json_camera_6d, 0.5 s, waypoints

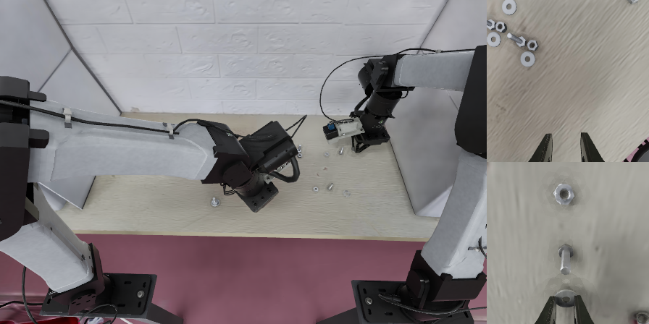R 318 -42 707, 1 59 81, -11 -80 58, 17. L 33 66 584, 23 28 93, 63 69 -36, 26. Camera 569, -1 -60 -80
{"right": {"position": [0.318, -0.042, 0.707], "rotation": [-0.994, 0.095, -0.055, -0.109, -0.804, 0.584], "gripper": 0.017}, "left": {"position": [0.033, 0.066, 0.584], "rotation": [0.745, -0.667, 0.018, 0.626, 0.690, -0.363], "gripper": 0.026}}

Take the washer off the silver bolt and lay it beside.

{"right": {"position": [0.320, -0.036, 0.716], "rotation": [-0.993, 0.100, -0.062, -0.118, -0.797, 0.593], "gripper": 0.000}, "left": {"position": [0.032, 0.067, 0.584], "rotation": [0.745, -0.666, 0.019, 0.626, 0.690, -0.363], "gripper": 0.026}}
